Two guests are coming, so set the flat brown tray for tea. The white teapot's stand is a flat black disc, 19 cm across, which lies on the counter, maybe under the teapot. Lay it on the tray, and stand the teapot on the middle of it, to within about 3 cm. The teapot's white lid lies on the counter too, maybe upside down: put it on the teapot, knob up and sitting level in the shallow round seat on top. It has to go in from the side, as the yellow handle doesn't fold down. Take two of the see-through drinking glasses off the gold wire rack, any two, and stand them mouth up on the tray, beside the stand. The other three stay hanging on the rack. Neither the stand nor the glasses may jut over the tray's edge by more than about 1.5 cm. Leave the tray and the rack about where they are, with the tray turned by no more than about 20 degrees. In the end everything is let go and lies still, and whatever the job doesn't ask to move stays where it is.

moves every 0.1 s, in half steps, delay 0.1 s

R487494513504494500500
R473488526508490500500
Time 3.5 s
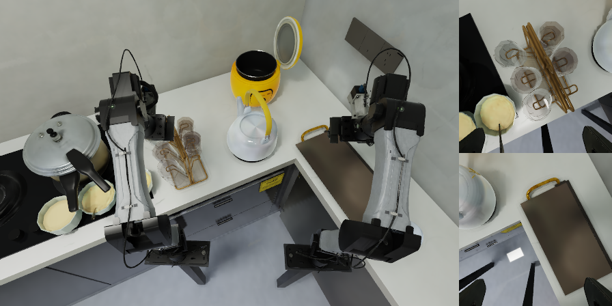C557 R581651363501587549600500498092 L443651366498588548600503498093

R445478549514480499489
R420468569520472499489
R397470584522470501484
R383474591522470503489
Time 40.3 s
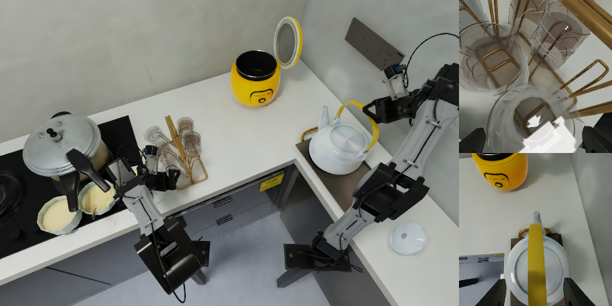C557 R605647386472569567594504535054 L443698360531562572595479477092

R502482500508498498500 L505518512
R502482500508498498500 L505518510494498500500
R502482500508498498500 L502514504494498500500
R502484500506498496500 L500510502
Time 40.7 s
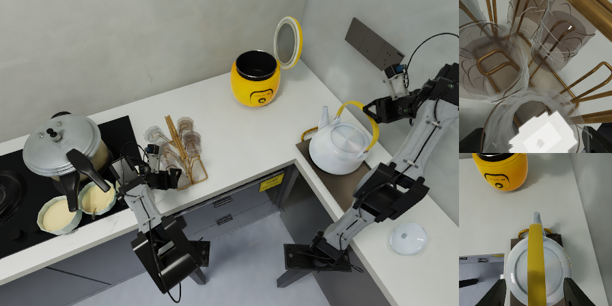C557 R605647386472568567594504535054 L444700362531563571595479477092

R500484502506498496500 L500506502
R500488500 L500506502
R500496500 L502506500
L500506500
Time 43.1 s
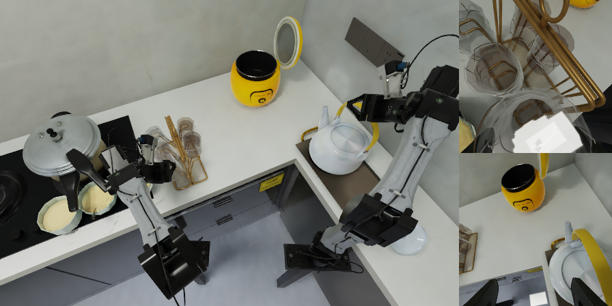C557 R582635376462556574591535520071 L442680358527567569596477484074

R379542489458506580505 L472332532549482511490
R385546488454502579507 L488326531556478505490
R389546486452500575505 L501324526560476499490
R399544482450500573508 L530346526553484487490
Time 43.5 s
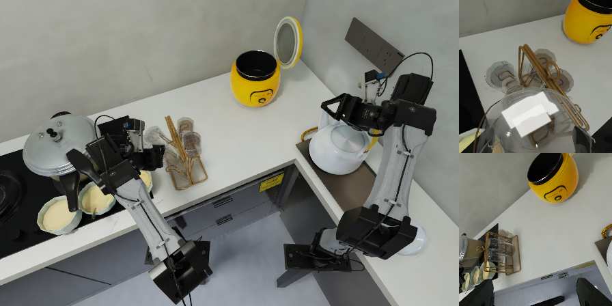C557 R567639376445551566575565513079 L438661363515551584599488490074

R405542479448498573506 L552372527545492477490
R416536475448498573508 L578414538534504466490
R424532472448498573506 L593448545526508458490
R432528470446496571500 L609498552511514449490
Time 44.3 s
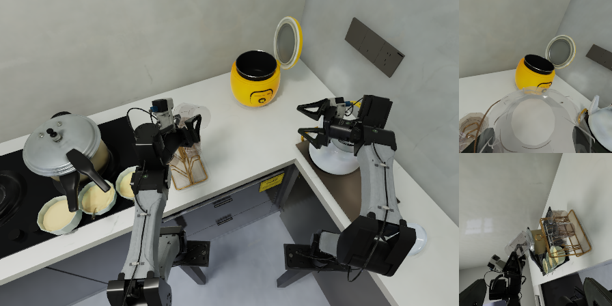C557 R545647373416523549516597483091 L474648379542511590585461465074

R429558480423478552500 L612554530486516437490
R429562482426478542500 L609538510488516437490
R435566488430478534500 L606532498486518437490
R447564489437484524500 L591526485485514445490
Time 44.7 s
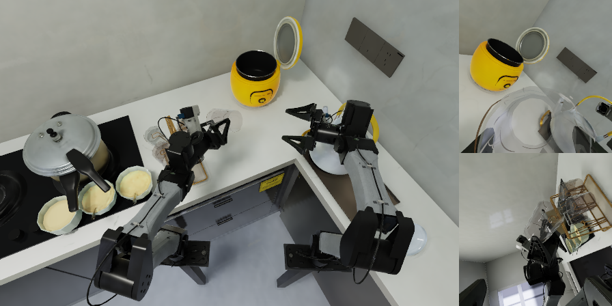C557 R535652371407514534499592461091 L496659381557499582563436456074

R455556489447486517500 L577520478485512453490
R471544490463492510500 L551506479490506463490
R481536491472494508500 L535496486492502470490
R488532495478496505500 L514488497495498480490
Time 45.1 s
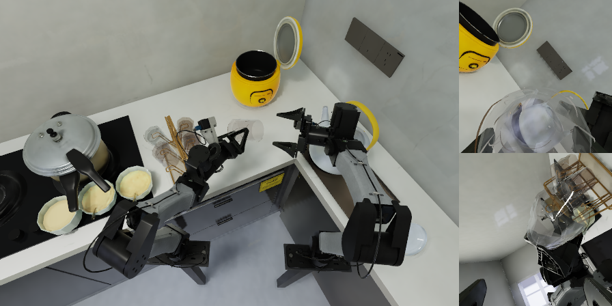C557 R531655371405512528495585447091 L508664376563494577545422457074

R488532495482496503500 L502482504499496486490
R488532495484496501500 L496478506503494490490
R488532495486496501500 L496478504506496494490
R492526496488498501500 L498480504506498496490
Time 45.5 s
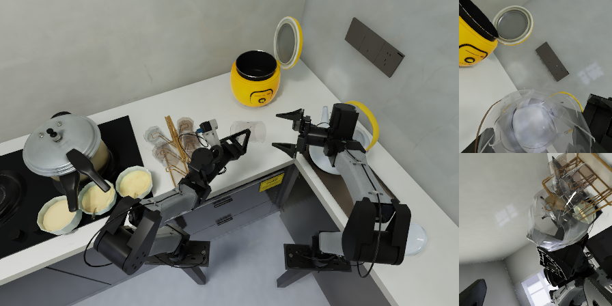C557 R530657370404512526495582443091 L509665376562494578543419459074

R496516496492500500500 L498480504506498496490
R498508498 L500482504506498496490
L500486504
L500488502
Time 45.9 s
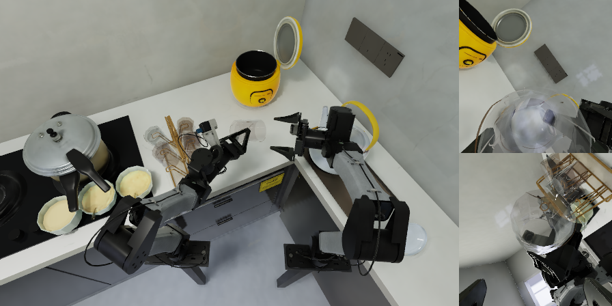C557 R530659370404513525495580440091 L509664376561491578542419458074

L502488502
L502488500
L502488500
L502488500
L502488502
L500488502
L500490502
L500492500
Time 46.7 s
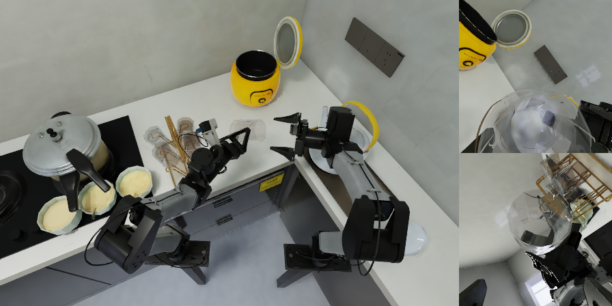C557 R530659370404513525495580440091 L509663376561491578542419458074

L500496500
hold
hold
R484504507502502496500
R469512514502504494500
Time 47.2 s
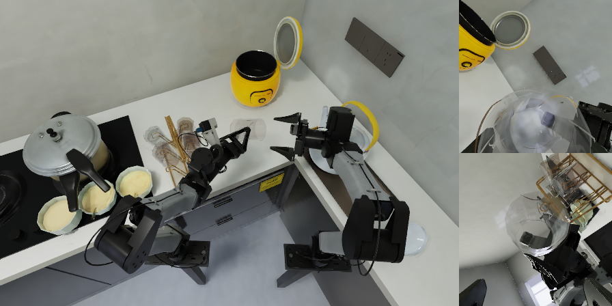C557 R529659370404513526495581441091 L509663376561490578541419458074

R455522525500506494500
R456530531494510494500
R468532530488510495500
R476530531486510497500
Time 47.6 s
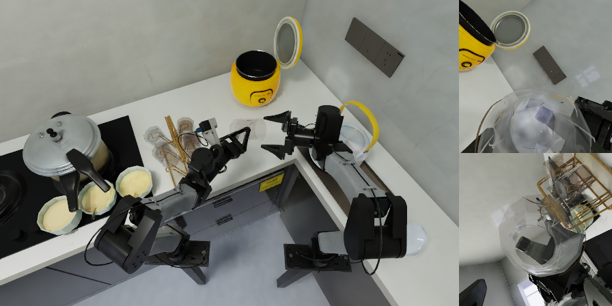C557 R521661372405515526498583444091 L509663376561490578541419458074

R480524533492508498500
R482522529494506498500
R483522525492504498500
R491514519494504498500
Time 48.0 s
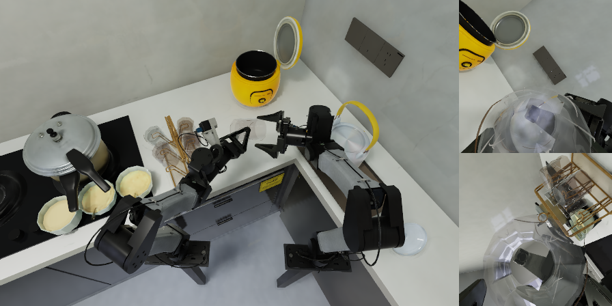C557 R517664376405517527497581442091 L509663376561490578541419458074

R491510519
R491504519
R489506519
R489504521
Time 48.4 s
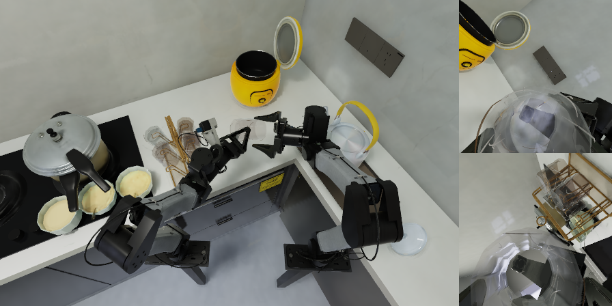C557 R516666377406518528497580441091 L509663376561490578541419458074

R487504521
R491500519
R495496516
R499496514
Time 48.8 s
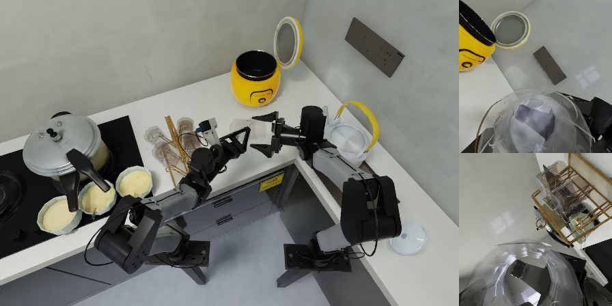C557 R514667378406518528497580440091 L509663376561490579542419458074

R499496514
R499494514
R499494514
R499494510
R498492506
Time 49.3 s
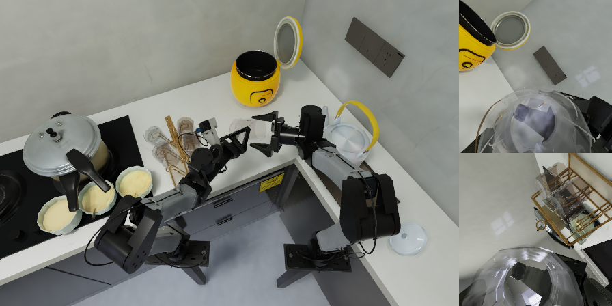C557 R514667379406518528497580440091 L509663376561490579542419458074

R498492504
R500494502
hold
hold
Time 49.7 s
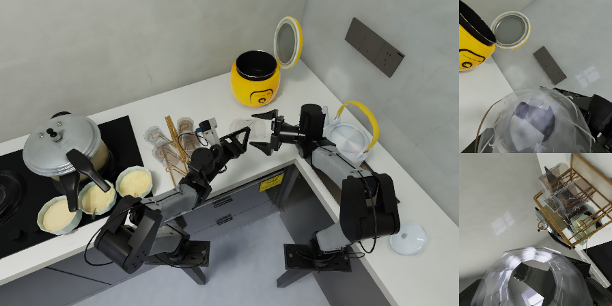C557 R514666380406518529497580441091 L509663376561490579542419458074

hold
R500500500500500500460
R500500500500500500460
R500502498500500500473
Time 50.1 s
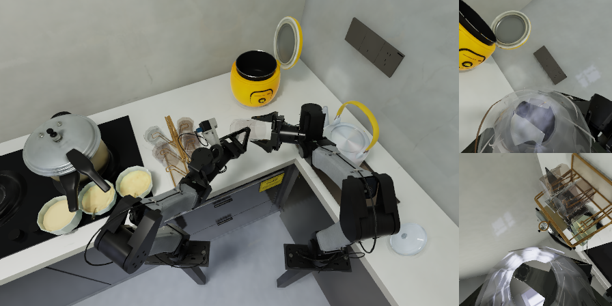C557 R514666380406518529497581441074 L509663376561491579542419458074

R500502498500500500473
R500502498500500500473
L500498500500500500519
L500498500500500500519
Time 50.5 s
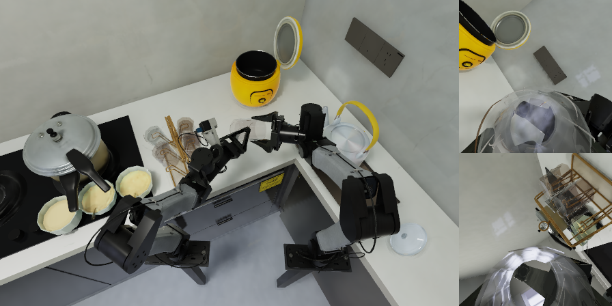C557 R514666380406518529497581441074 L509662376561490578541419458077

L500498500500500500515
L500516500494500504500
L500516500494500504500
L500516500
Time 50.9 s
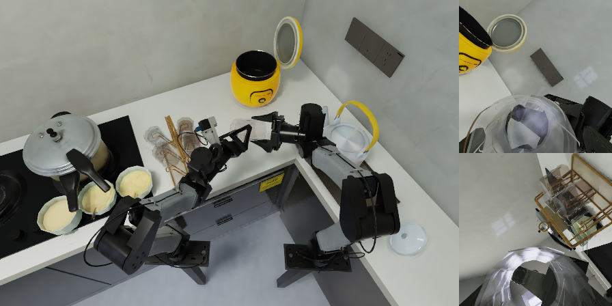C557 R514666380406518529497581441074 L509660376561488578541420456092

L500514502
L500514502
R516504491500506494490 L489516487
R529508482501512490490 L478516469
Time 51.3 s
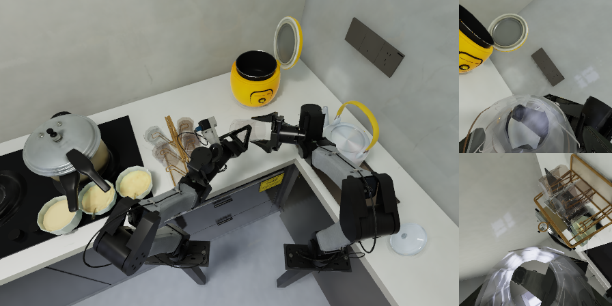C557 R514667380406519529497579439074 L508661376561490579542419458092

R558514467507522476490 L459516448
R580520457510532465490 L446516435502500500500
R610532454519538451490 L427506446506492508500
R623536447525538441490 L418504463509484518500
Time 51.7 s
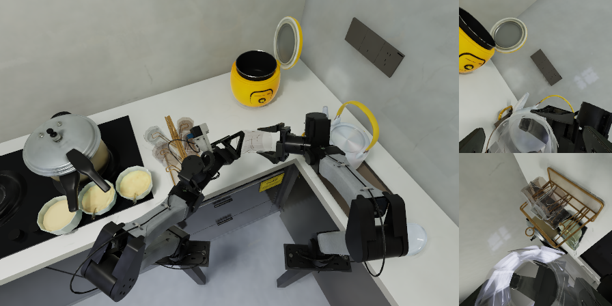C557 R524674370415536538501574432074 L500658367559487580542420456092

R631534443526530432490 L403498479512472533500
R635530444528524428490 L393496488513466545500
R641530450526518424490 L397498492509468558500
R646530452520514423490 L407496493504472564500
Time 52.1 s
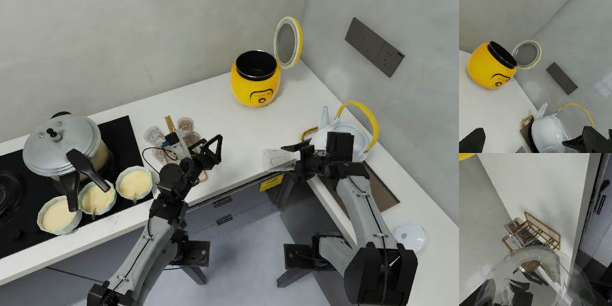C557 R546682357440561552515572432074 L480656365542494590564432466092

R650530453512512421490 L420510495492482567500
R652524457508508421490 L424522498482488567500
R656516463504506422490 L416528501474492564500
R660512465498504422490 L408530505465496560500
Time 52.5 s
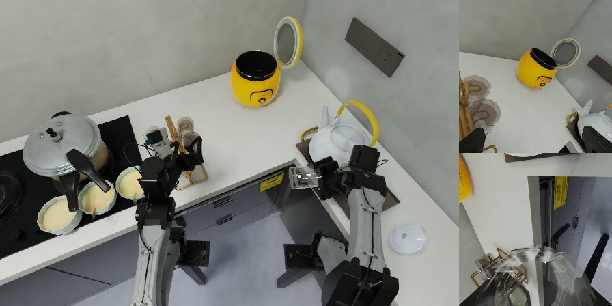C557 R570691348472580553530560426074 L462659363525518595587453486092

R665508471494500424490 L394528506461500554500
R669508474488496425490 L384524505459504548500
R671508486486490425490 L396532510462516540500
R674502498486486425490 L413542517464526534500
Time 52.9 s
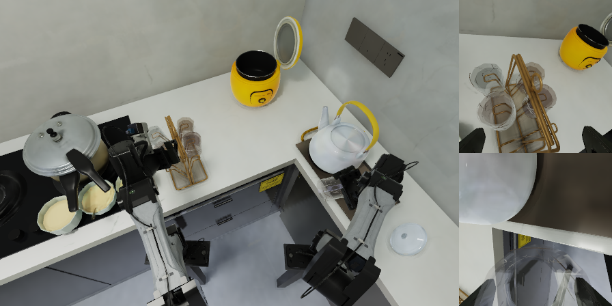C557 R595697343504588547545541421074 L441664363509549586596472506092

R669498512486482427490 L441574527463540524500
R661492521486480427490 L458596534463546518500
R638486528488480435490 L482602531467548512500
R618480529489484443490 L493600526470544506500
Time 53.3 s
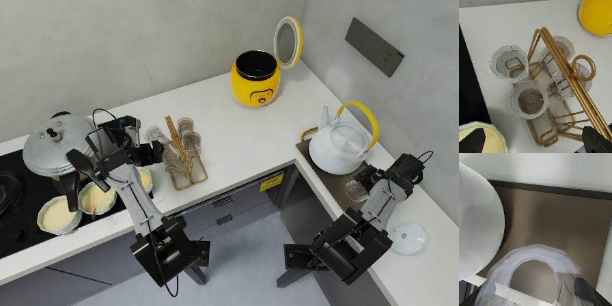C557 R618700347528585545561521423074 L432676368518568571598479496092

R591480523491488454490 L503572518480536505500
R575476520494490462490 L507558514484530503500
R553472509497496474490 L510538505490520503500
R536472504497500482490 L508524504494512500500
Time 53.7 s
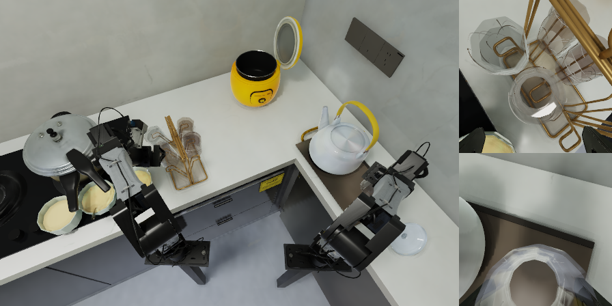C557 R629702351541580545570504429074 L431688371527577558596480481092

R530470502501502486490 L508514500496508498500
R528468502503502488490 L508514500496506496500
R526468505503502490490 L508514502496504496500
R526470505503502490490 L508514502496504496500
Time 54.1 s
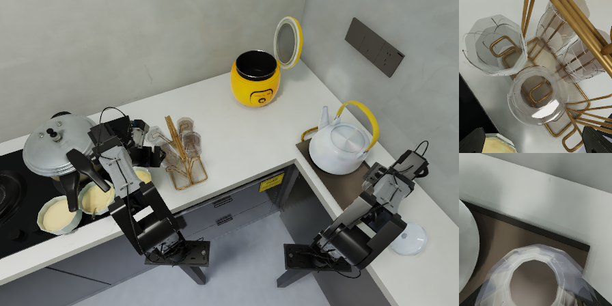C557 R630702351542579544571502429074 L431688371528577557596481479092

R524472505504504492490 L508512500496502496500
R516480503504502494490 L506508500
R508490502 L504506498
R502496500 L504504498
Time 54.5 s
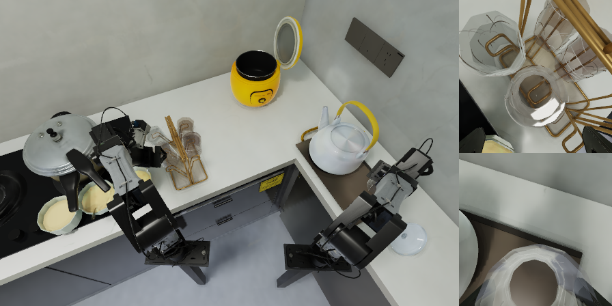C557 R633699351545577545570500429074 L432689371529578556596480478092

L504504498
L502504498
L502504498
hold
L502504498
L502504498
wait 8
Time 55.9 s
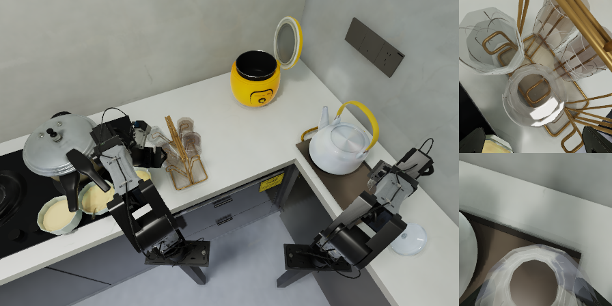C557 R633698351545577545570500429074 L432689371529578556595479479092

hold
R502512500 L507506512
R502526498 L511512521500502500500
R498544496 L514524529
R487568489492500506490 L512534529
R481576481489500513490 L507528520
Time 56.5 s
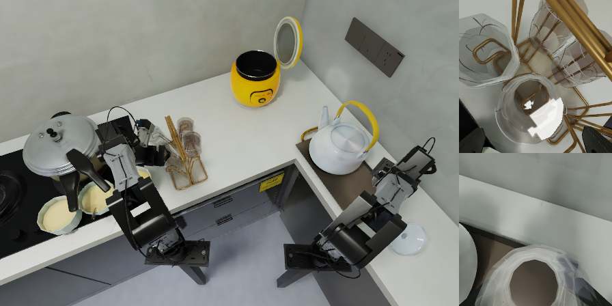C557 R636696353550572548570500428074 L434692374531577556595479476092

R479574481487500513490 L503526514
R481562483491500511490 L501522516
R481556485491500511490 L501522516
R479556483491498511490 L501520512
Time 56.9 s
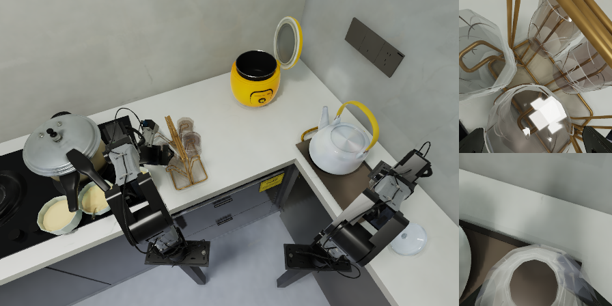C557 R636701353549573547570500428074 L436696377531577555595478476092

R479554483491498511490 L498514508
R479556483491500511490 L496512508
R479556483491500511490 L497514510
R479558483491500513490 L499516512
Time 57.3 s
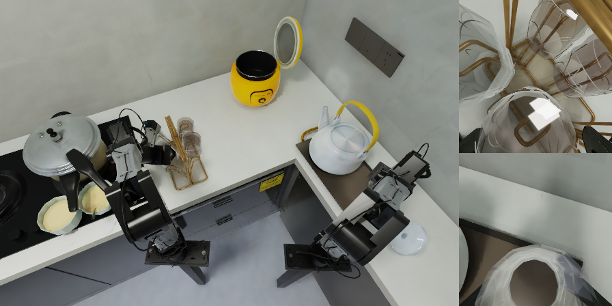C557 R636703353549574547570499428074 L437698379531577555595478477092

R477558483491500513490 L499516510
R479554483491500511490 L496510508
R479550483491500511490 L494506504
R479546483491500511490 L494502504
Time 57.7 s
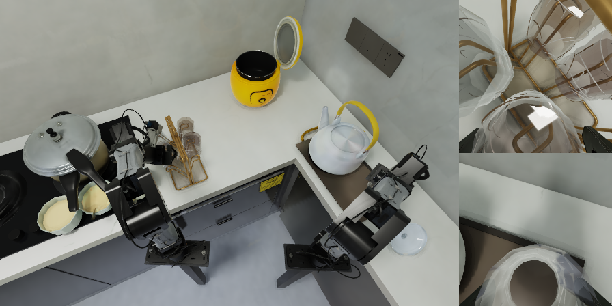C557 R635704352548574546570500428074 L438700379531578555595478477092

R479546485491500511490 L494502504
R479544485493500510490 L494502504
R479544485493500510490 L494502504
R483536487492500508490 L494502502
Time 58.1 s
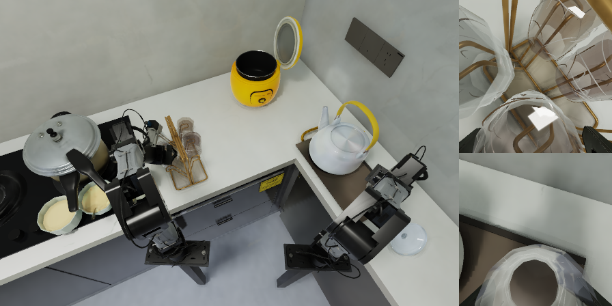C557 R634707351547576545570500428074 L437700380530578555595479478092

R490520493496500504490 L496502500
R494512496
R492512496
R492512496
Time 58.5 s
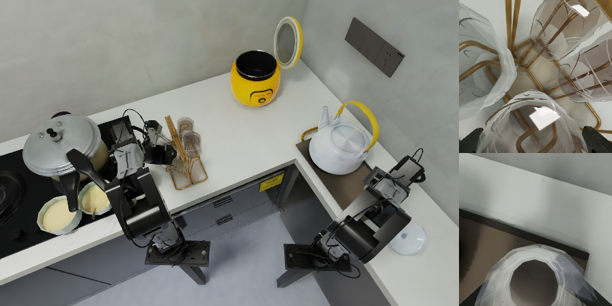C557 R634708351546577545570500428074 L437700380530578555595479478092

R494512496
R494512494496500504519 L500500500502500500460
R494512494496500504519 L500500500500500500460
R496510496498500504515 L502500500500500498474
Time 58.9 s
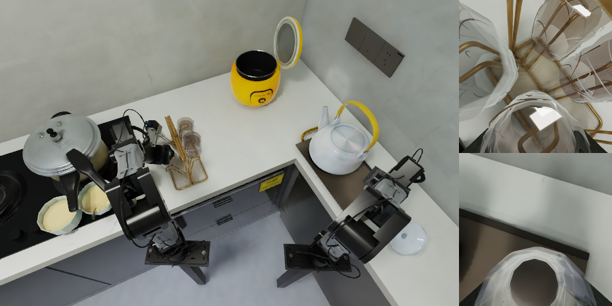C557 R633709350545577544570500428091 L437700380529578555595480478074

L502500500500500498474
L502500500500502498474
R500496502
R500478500 L510482501504500496490
R498460498 L518466501508500496490
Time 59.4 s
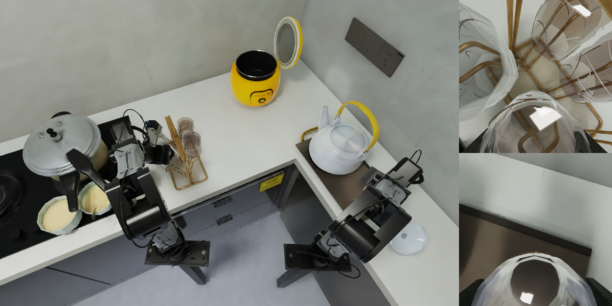C557 R632711349544580542570500428091 L437700380529578555595480478074

R502420502504500496500 L512438497508502496490
R513378509509500487500 L508408494506502498490
R511362511515502487500 L494374500512502499490
R498372506516504493500 L480354505516502505490
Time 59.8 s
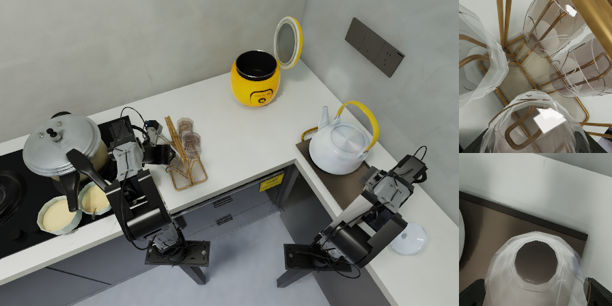C557 R629702347541582540570500428091 L439695377533580550594473480074

R470400498517508509500 L473340514527496509490
R450416497519512519500 L469332520535492510490
R416428507524512535500 L463332526547478509490
R393430518527510545500 L458336530556464507490
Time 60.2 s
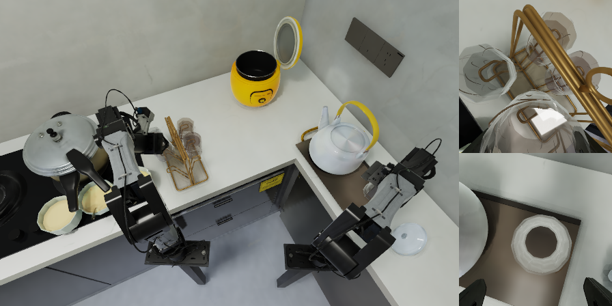C557 R620693342532587538564510424091 L434677378528578556596478483074

R374434535527504553500 L472336532562460502490
R366436544527500557500 L487338527562460495490
R362438546523498561500 L519362519555468485490
R360436546520496565500 L541390518549476479490
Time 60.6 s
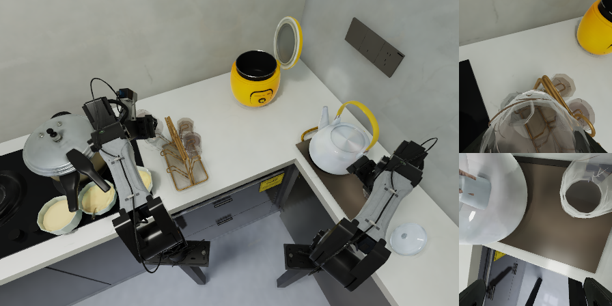C557 R598687345503591542557532425091 L430655385511554583599485496074

R360428546514494565500 L583420521540492470490
R358426544510494568500 L606434524538502468490
R360422546504496570500 L627456517532512464490
R362416546498496572500 L635470510528520460490
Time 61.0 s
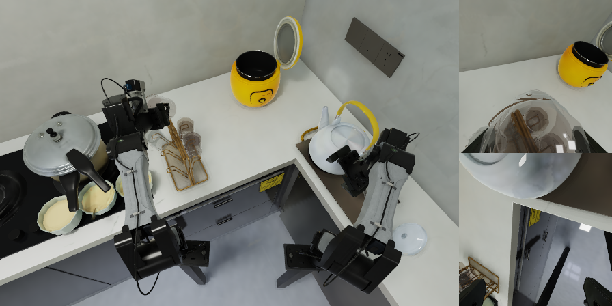C557 R575680350471587541547550427091 L447649392521534592596473488074

R367408556492496573500 L636490500522524457490
R369404561490496573500 L636502494517528455490
R372408567484496571500 L631514483509532451490
R374414567480492571500 L625520477505534448490
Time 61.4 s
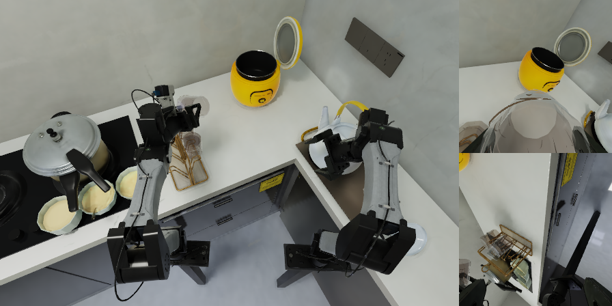C557 R555669359442575532531557424091 L472654393543519588584456468074

R381424561476490567500 L622526467499534442490
R387432554474488566500 L624536461491536440490
R402438546479488555500 L617536449481534441490
R414442537481488549500 L609528446477530443490
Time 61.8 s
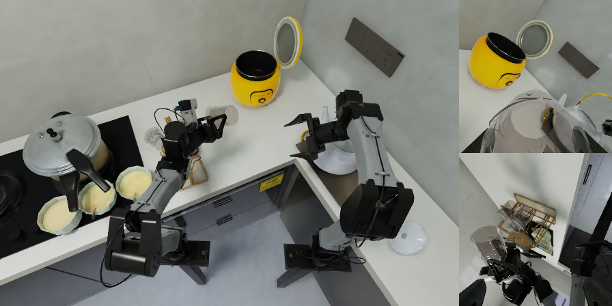C557 R538663368420558516519551416091 L494663387564505577560434454074

R435448526486490539500 L589512447479524451490
R447454521492490533500 L572502454482516457490
R467460512499494522500 L544492467486508467490
R478466507503496516500 L531486476490504472490
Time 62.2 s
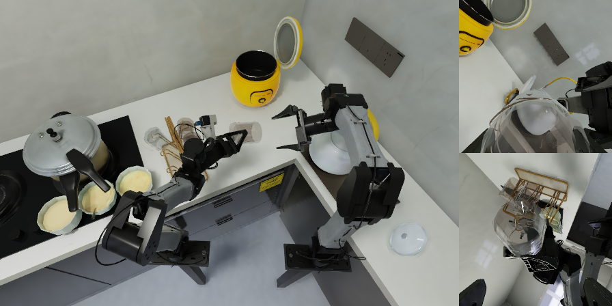C557 R531660372412547508515545412091 L510669376576499565537418456074

R486468505507498512500 L512478491497498480490
R488472507509496510500 L500472502501494486490
R488474505508496508500 L494470506506492492490
R490474505508496506500 L492466506508492494490
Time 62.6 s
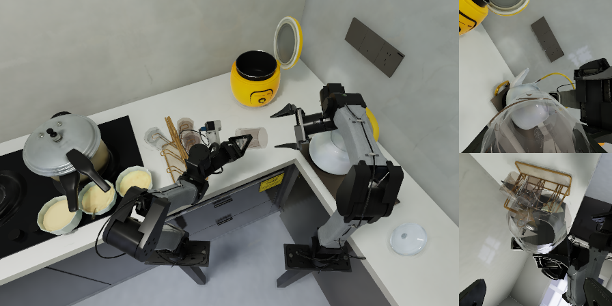C557 R530659372411544508514545412091 L512671375577499564532414460074

R492480502508498506500 L494466504510494493490
R494488502504498504500 L494466504510494493490
R496494500 L496468502510496495490
L496474502508498496490
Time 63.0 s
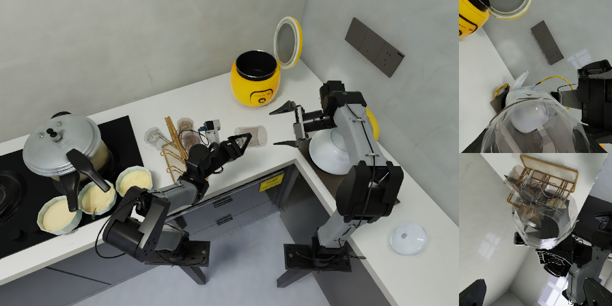C557 R529656372410542509514548414091 L511670375575497566532414460074

L498474500508498496490
L500478500506500498490
L500484500
L502490502
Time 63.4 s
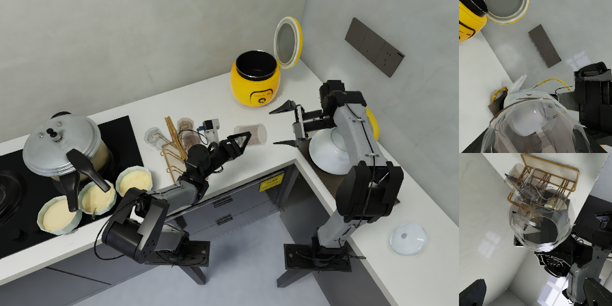C557 R529656373409542509514549414091 L511668375575494566531415458074

L502494502
L502494504
L502494504
L502496502
hold
